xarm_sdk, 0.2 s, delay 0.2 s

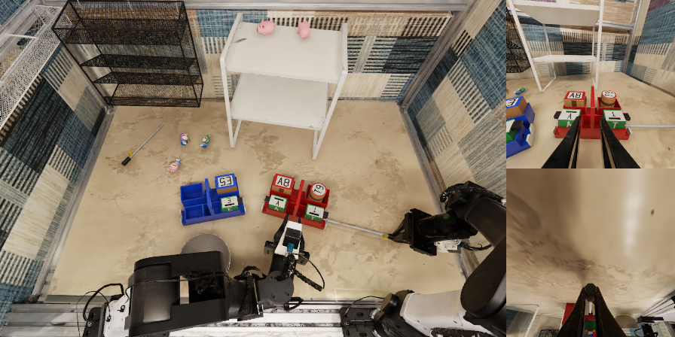R 204 -388 37, 11 27 -96, -96 28 -3, 13. L 217 -92 123, 96 -28 -1, -28 -96 1, 24. Camera -2 0 744, 52 1 -86, 0 -100 -1
right.set_servo_cartesian([204.0, -388.3, 36.5, -178.2, 16.9, -105.7])
right.set_gripper_position(119)
left.set_servo_cartesian([217.5, -92.2, 123.3, 133.5, -89.5, 30.2])
left.set_gripper_position(214)

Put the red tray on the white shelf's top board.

right.set_servo_cartesian([204.9, -378.8, 31.3, -179.2, 16.6, -107.0])
right.set_gripper_position(5)
left.set_servo_cartesian([217.5, -92.1, 123.3, 133.5, -89.5, 30.2])
left.set_gripper_position(205)
